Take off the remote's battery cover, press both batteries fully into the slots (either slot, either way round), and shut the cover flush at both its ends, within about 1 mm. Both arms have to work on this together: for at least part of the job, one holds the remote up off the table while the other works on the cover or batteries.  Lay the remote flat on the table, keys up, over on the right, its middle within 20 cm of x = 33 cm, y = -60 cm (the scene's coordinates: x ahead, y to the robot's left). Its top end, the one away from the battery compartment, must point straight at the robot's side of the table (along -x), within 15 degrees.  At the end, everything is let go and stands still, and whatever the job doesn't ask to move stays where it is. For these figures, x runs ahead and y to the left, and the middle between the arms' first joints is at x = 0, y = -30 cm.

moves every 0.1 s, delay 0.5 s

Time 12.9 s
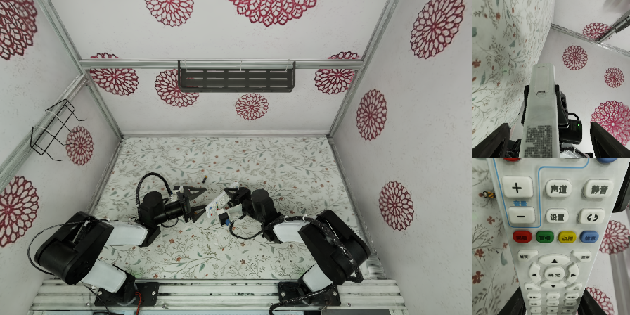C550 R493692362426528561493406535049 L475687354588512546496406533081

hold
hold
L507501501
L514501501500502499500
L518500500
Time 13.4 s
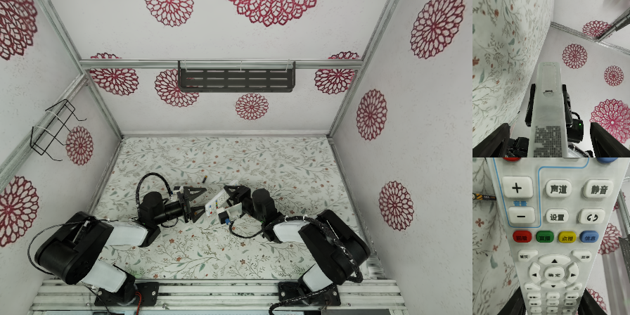C550 R492690362425524562495405531049 L475687354589512545496406533081

L518496503502500498500
L516488506504499497500
L514486508504498497500
L509487510504497497500
L507489508503497498500
L507490507503496498500
L509489506503497499500
L509488505503497499500
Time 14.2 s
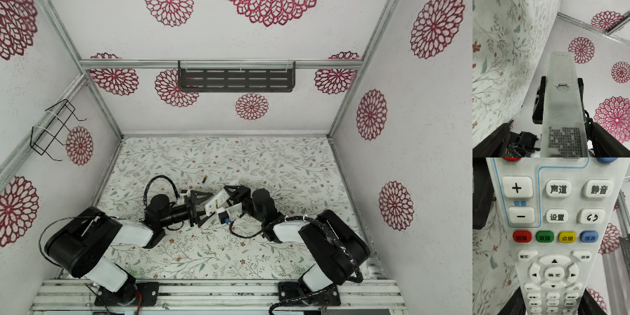C550 R492690362425524562496405532049 L481690350591513539498406535081

L507488507503496499500
L504489508503496499500
L502489509502496498500
L501489510502497498500
L501489509502497498500
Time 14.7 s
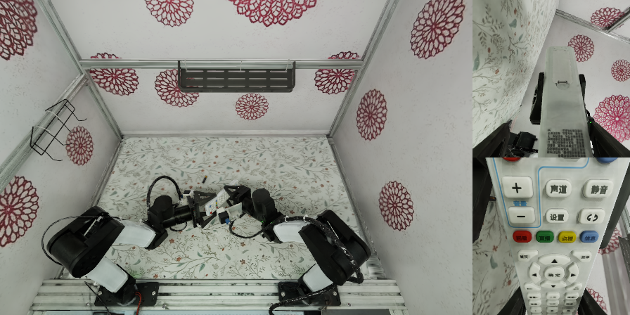C550 R492690362425524562496405532049 L485689349591512539497406534081

L502489509503497499500
L502491507503498499500
L500494505
L500497502
hold
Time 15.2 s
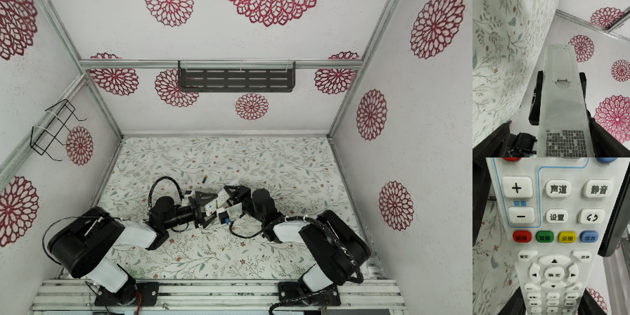C550 R493690362425524562496405532049 L485689349591512540497406535081

hold
hold
hold
hold
hold
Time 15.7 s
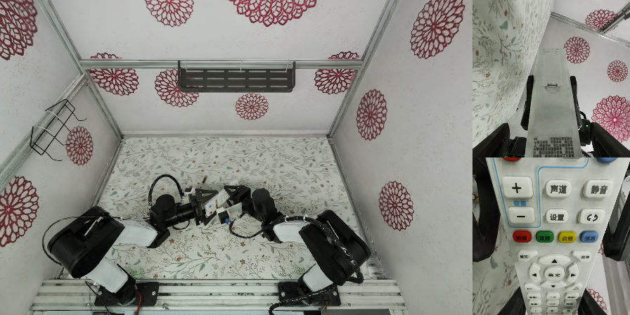C550 R492690362425524562496405532049 L486687351590510542495406533081

L500500499500500500460
L500500499500500500460
L500500499500500500460
L500501500500500500460
L500501500500500500460
L500501499500500500460
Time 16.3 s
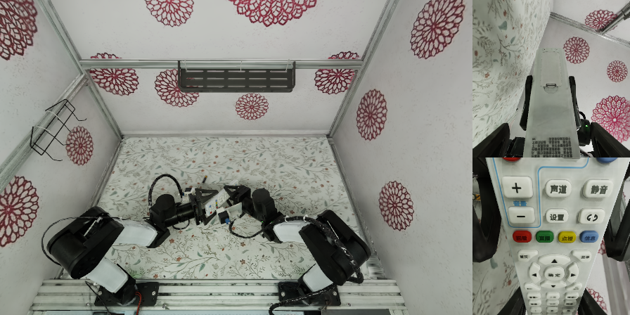C550 R492690362425524562496405532049 L486686351590510542495406532072

R500500500500500500527
R500500500500500500527
R500500500500500500524
hold
R500503500
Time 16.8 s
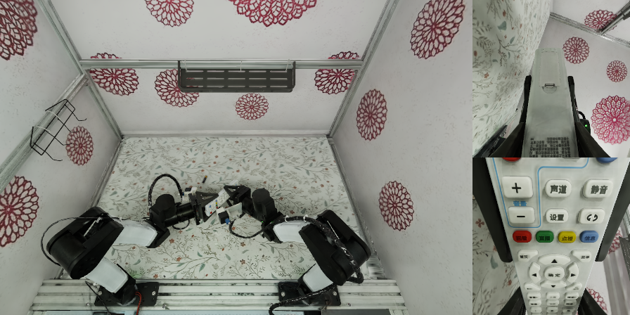C550 R492690362425524562495405532049 L486686351590510542495405532049

R500503499
R508500494499500500516
R515498488499500500516
R521498483494503497508 L503504499504499507490
R524506480486505492500 L506507499507498514490
R525513480479506488500 L509511498509497521490
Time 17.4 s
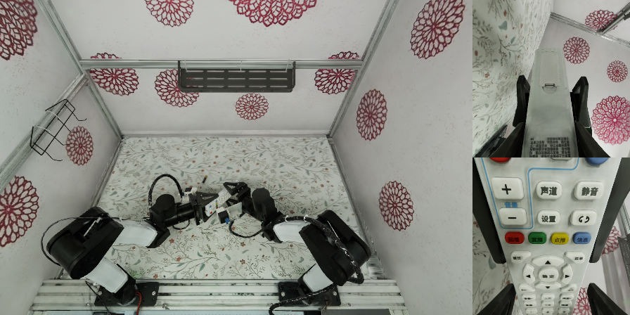C550 R492689363425524562496405531075 L486686351590510542495406533049

R526515482475508486500 L508517502509495525490
R527518487472509484500 L507518504510495527490
R530522489470511483500 L507517505511495527490
R532524495468511482500 L506516505512495527490
R531524498468511481500 L506514505513494527490
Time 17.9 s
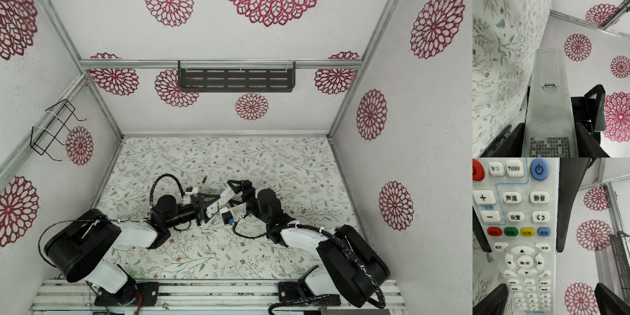C550 R497682359426524563497405532090 L488686349590513542501404527049

R526522505468511482500 L505513505513494527490
R521525508467510482500 L504511506514494526490
R517529509466510482500 L503510507514494526490
R515529508467510482500 L503512507513494527490
R513527507468510482500 L503515507512493528490
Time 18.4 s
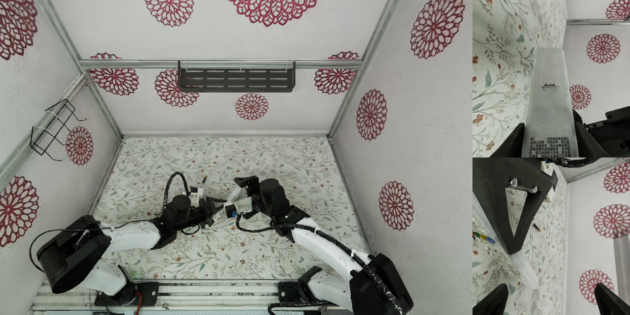C550 R504676357436545562491416553090 L492692348581533548529406516049

R514527507468510482500 L503518507512493529490
R515532506468510483500 L501519506512493529490
R516537503468510483500 L500519506512493529490
R516543495467510482500 L499516507513493529490
R516546489467510482500 L499515507513492529490
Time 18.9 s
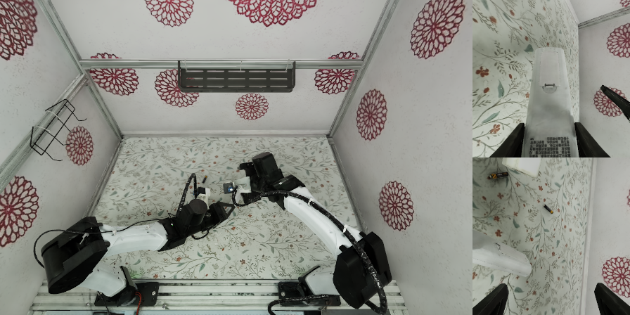C550 R506674367452570552488435575090 L497695347569546556555416501049

R516547483467510482500 L498515507513492529490
R516547477467510482500 L498515506513492529490
R516545474468510482500 L496515506514492530490
R515543471468510483500 L495514506514492530490
R515534471474507486500 L491511506511493524490
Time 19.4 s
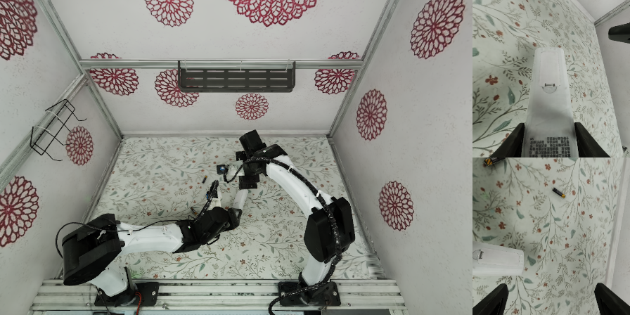C550 R506678377467588535490460591090 L502700346551555566577437492049

R514531470475506486500 L490509506510493522490
R514528470476505487500 L490508506509493521490
R511527472476505487500 L492508506509494521490
R512525473478503488500 L491508505507494518490
R512523472481502489500 L490508503507495517490
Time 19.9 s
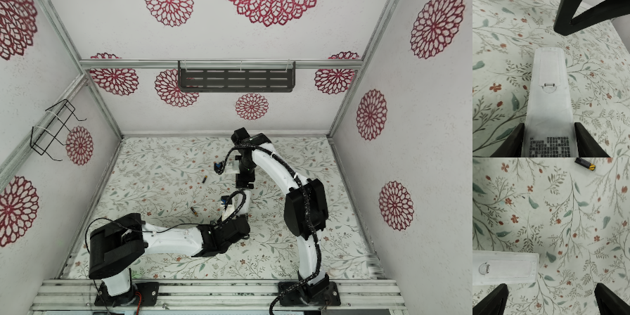C550 R507690378483598513499486599090 L507704345533556576592463487049

R512520472483501491500 L490507504507495517490
R511520473484501491500 L491507504507495517490
R510522474484501491500 L491507503507495517490
R510525474483501491500 L491507503507495518490
R510521475485500492500 L489506503506495515490
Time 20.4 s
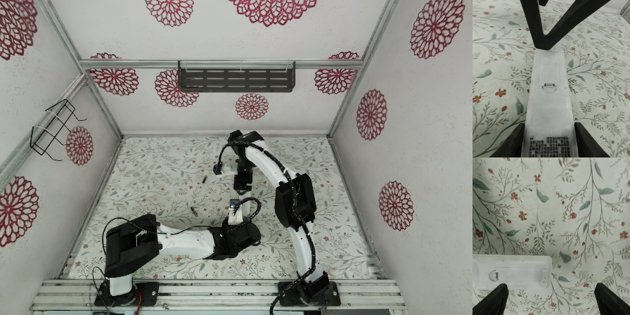C550 R507696376490600500506501600090 L509706346522554581597479487049

R510517477486499493500 L488505504505495513490
R510513477487499494500 L486504504504496510490
R510513477487499494500 L488503504503496509490
R510513477487499494500 L488503504503496508490
R510513477487499494500 L489503504503496508490
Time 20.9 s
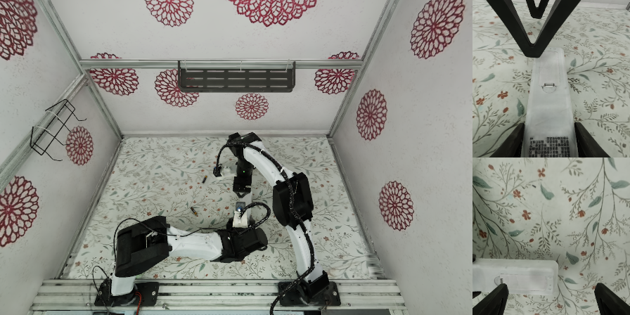C550 R507699375493600495508506599090 L510708346515551585599491488049

R509513479488499494500 L490503503502497507490
R507510482490499495500 L493502501501498505490
R505505486493499497500 L495501500500499503490
R504501490495499498500 L498500500
R503500494
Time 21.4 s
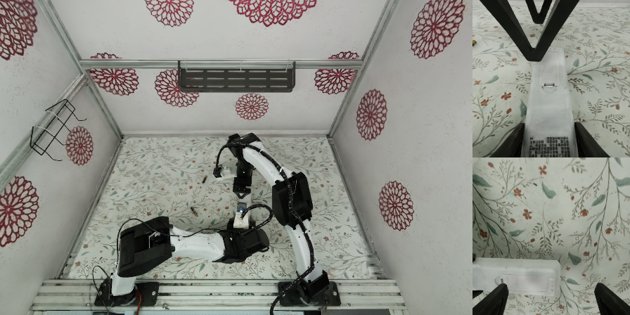C550 R508700374494600493509507599090 L509708346512550586599495489049

R501500497
hold
hold
hold
hold
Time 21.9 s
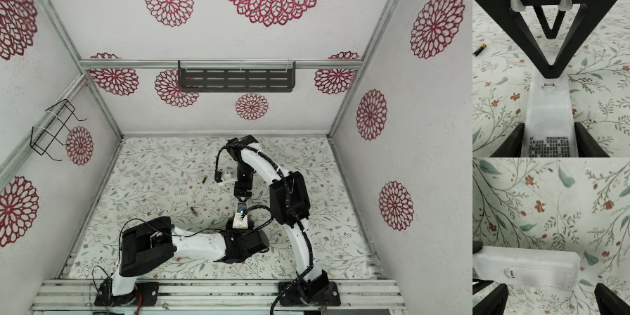C550 R510703369499599484509516598090 L507709346507549587600502491049

hold
hold
hold
hold
R498503499501500501500
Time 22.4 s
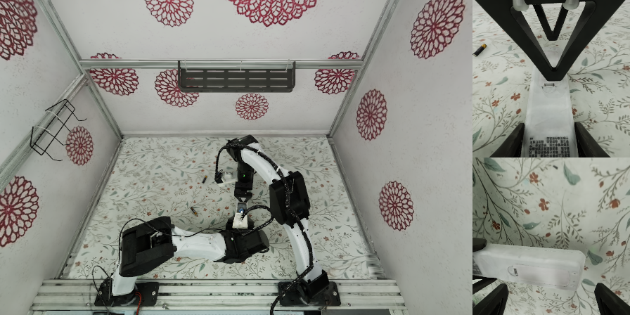C550 R510703369499598483509517598090 L507709346507549587600502491049

R496506497
R495508496502500502500
R494506496503500502500
R494503499504500503500
R495499502505501503500
R495498504505501504500 L501497501
R495496504505501503500 L501496501
R495495505505501503500 L501495502
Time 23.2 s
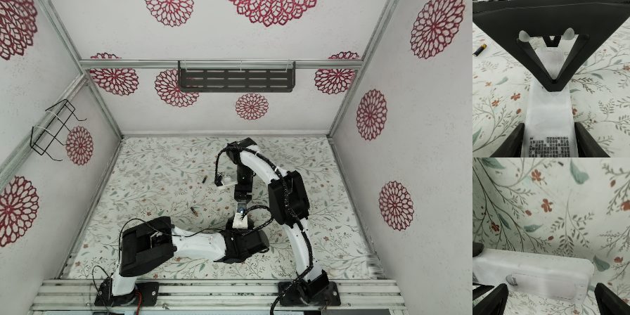C550 R510707367500598480508520598090 L507709346507549587600502491049

R496494505505501503500 L501494502502499498490
R496494505505501503500 L501494502502499498490
R496494505505501503500 L501495502
R496494505505501503500 L501495502
R496494505504501503500 L501495502
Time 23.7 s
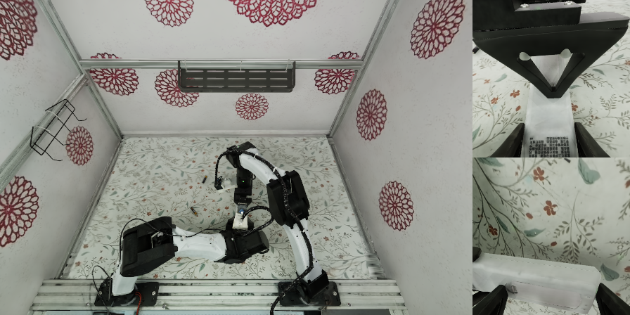C550 R510710366500598479507520598090 L507710346507551586599503490049

R497495503503501502500 L500496501
R499496500 L499497501
R500497500 L499498500
R500498499
hold
hold
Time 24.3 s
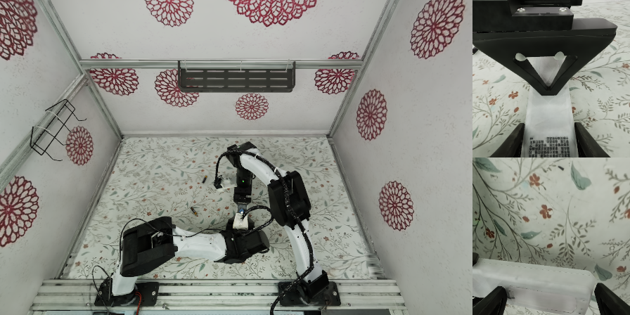C550 R509709367498599483507517598090 L507710346508550586600501490049

R500499499500500500485
R500499499500500500485
R500499500500499499492
R501500500500499499495
R501500500500499499495
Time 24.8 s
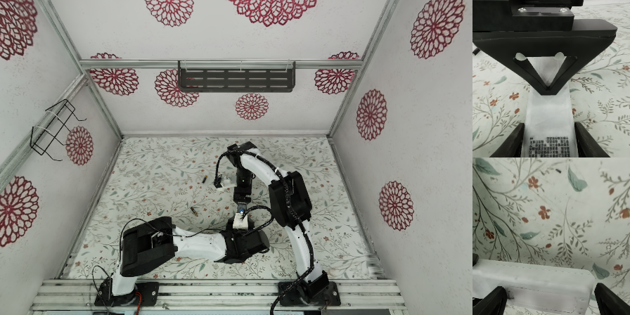C550 R508708367497599484507516598090 L507709346507549587600501491049

R501500500500500499495
R501498499498500500505 L499503498499501501490
R501495497496500501500 L498506497498501502490
R501495497496500501500 L499506498498501502490
R501494496494500502500 L497509497497501503490
R500494494492501503500 L496514496496502504490
R499495492491501503500 L496516495495502504490
R499496490489501504500 L496521494494503505490
R500496488487502505500 L495526493492503506490
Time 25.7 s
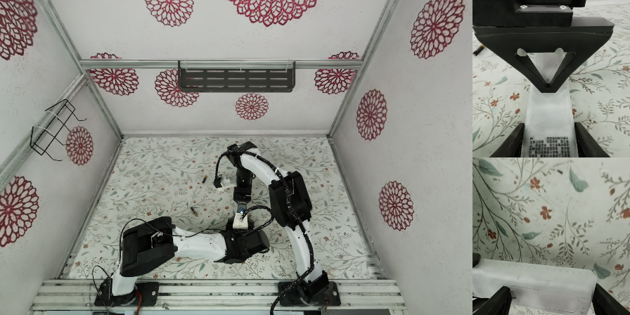C550 R508708367497599484508516598081 L507709346507549587600501491049

R500496488487502505500 L495527492492503506490
R500497487488502505500 L495527492492503506490
R499497487489502505500 L494528492492503507490
R499497487489502505500 L493529492492503507490
R499497487489502505500 L493529492492503507490
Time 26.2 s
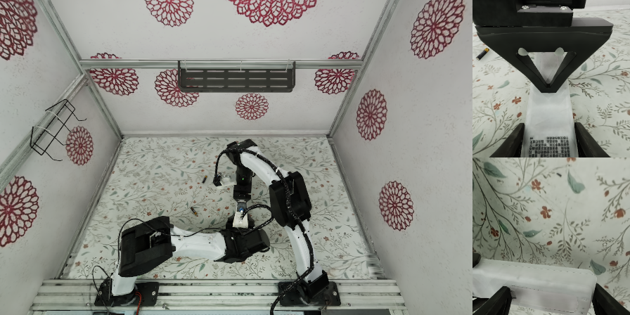C550 R508706368497599484507516598081 L507707347507547588600501492049

R499497487489502504500 L493529492492503507490
R499497487490502504500 L494528492492503506490
R499496487491502504500 L494527492492503506490
R498494487493502503500 L493527492493503506490
R498494487493501502500 L493527492493503506490
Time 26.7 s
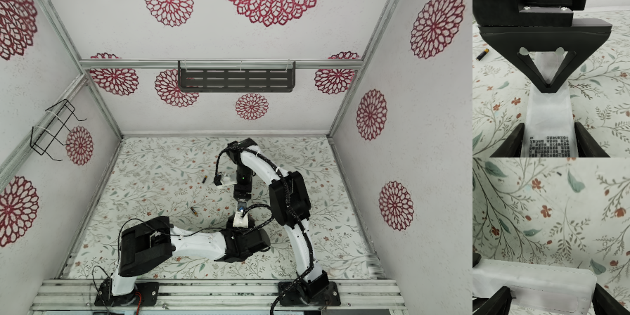C550 R508705368496598482507518598081 L507706347507547588600501492049

R498494488494501501500 L493527493493503506490
R498494488494501501500 L493528493492503507490
R499496488495501500500 L493529492492503507490
R500496488495501500500 L494530491491504506490
R500497488495501500500 L494530492491504506490
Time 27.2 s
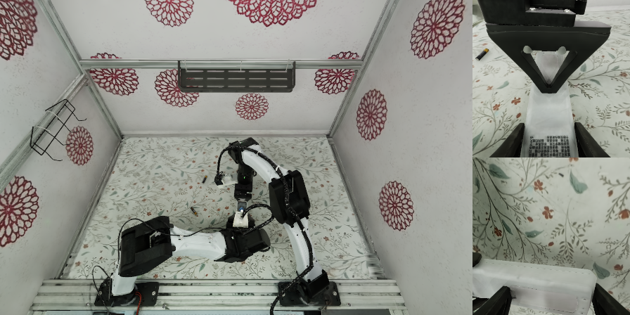C550 R508706368494597479507522597081 L508706347507547588600501492049

R500497488495501499500 L495530492491504506490
R501497488495501499500 L495530491491504506490
R502498490496501498500 L495529493492503506490
R501498492498500497500 L494529494491503505490
R501499493498500497500 L494529495491503505490
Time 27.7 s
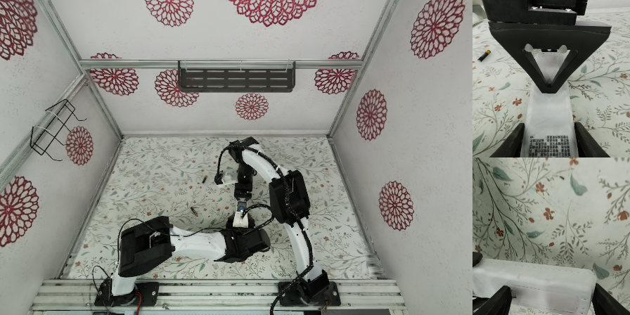C550 R508706368492597478506522597081 L507706347506546588600501492049

R502499493498500497500 L495529495491503505490
R502499493498500497500 L495529495491503505490
R502498493498501497500 L494530495491503505490
R502497492498501498500 L495530495491503505490
R503497492498501498500 L494530495491503505490
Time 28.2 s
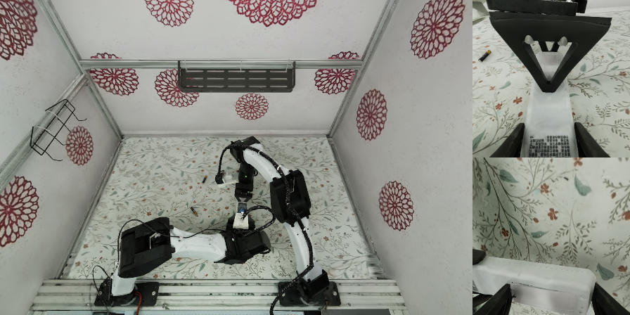C550 R508705367490596475507526596080 L507706346506546589600502492049

R503496492497502499500 L494531495491503505490
R504496491497502499500 L494531495490503505490
R504495491497502499500 L494532495490503505490
R504496491497502499500 L494532495490503505490
R504496491498502498500 L494532495490503505490
R504496491498502498500 L494532495490503505490
R504496492498502497500 L494532495490503505490
R504496492498502497500 L494532495490503505490
R504496491498502497500 L494532495490503505490
R504496492498502497500 L494532495490503505490
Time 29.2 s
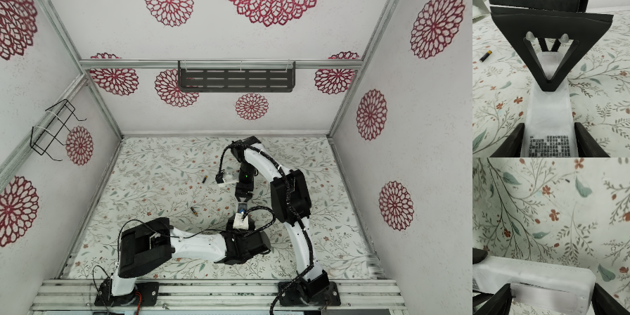C550 R508705367488596474507527596080 L507706346506546589600503492049

R504496492498502497500 L494532495490503505490
R503496491498502498500 L494532495490503505490
R503495490498502498500 L494533495490503506490
R503495490497502499500 L494533495490503506490
R503494489497503499500 L493534495489504506490
R503494489497503499500 L494535495489504506490
R503493488497503499500 L494535494489504506490
R503493489498503499500 L494535495489504506490
R503493489498502498500 L494535495489503505490
R503493490498502498500 L494534496489503505490
R503492490499502497500 L494534496489503505490
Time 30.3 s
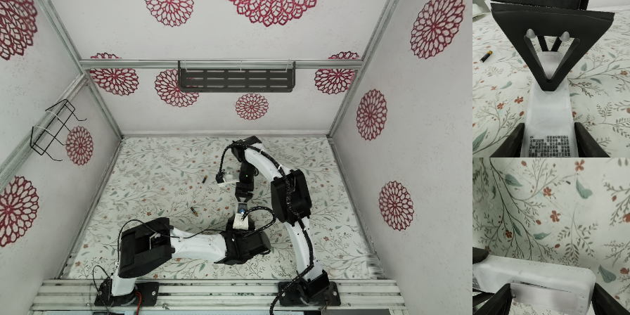C550 R508705367486595473506528596080 L507706346506546589600503492049

R503493490499502497500 L494534496489503505490
R503493490499501497500 L494534496489503505490
R503493490499501497500 L494534496489503505490
R503493490499501497500 L494534496489503505490
R503492490499502498500 L494534496489503505490
